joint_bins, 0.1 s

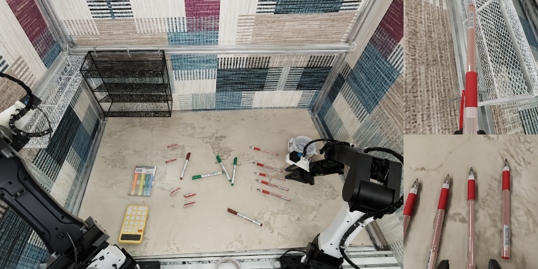R joints -22 107 65 -53 -48 -99, 326 -306 63, 21 71 -67, 96 -29 0, 31. L joints 49 86 129 -76 13 74, 258 536 462, 69 47 -55, -19 -62 -76, 12. Camera -113 56 880, 63 -1 -78, -3 -100 -1

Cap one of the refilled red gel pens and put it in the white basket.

128 128 128 128 128 128 86 126 131 129 126 123 129 0
